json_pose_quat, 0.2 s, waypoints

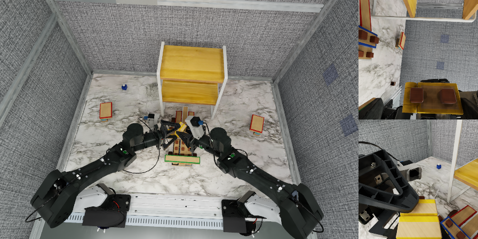R 266 -7 232, 51 83 -22, 83 -54 -14, 31. L 261 14 224, 42 -89 -16, 11 -12 99, 91. Camera -91 0 981, 48 0 -88, 4 -100 2
{"right": {"position": [0.266, -0.007, 0.232], "rotation": [0.344, -0.706, -0.333, -0.522], "gripper": 0.031}, "left": {"position": [0.261, 0.014, 0.224], "rotation": [0.635, 0.740, 0.184, 0.124], "gripper": 0.091}}

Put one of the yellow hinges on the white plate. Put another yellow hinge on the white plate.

{"right": {"rotation": [0.343, -0.706, -0.333, -0.522], "gripper": 0.000}, "left": {"position": [0.267, 0.006, 0.235], "rotation": [0.644, 0.731, 0.180, 0.135], "gripper": 0.092}}
